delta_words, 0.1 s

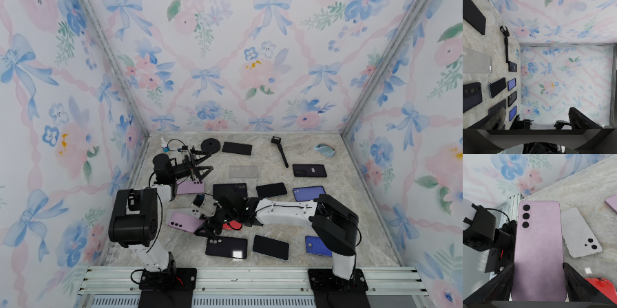R -119 770 277, -81 58 -11, 14 37 92, 68. L -90 669 499, 93 -1 38, 0 -100 -2, 91. Camera 885, 0 78 63, 100 0 0

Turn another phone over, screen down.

R left 40 down 47 near 22 tipaway 18 ccw 8 tipright 12 close 40 L down 6 away 1 tipnear 1 open 1
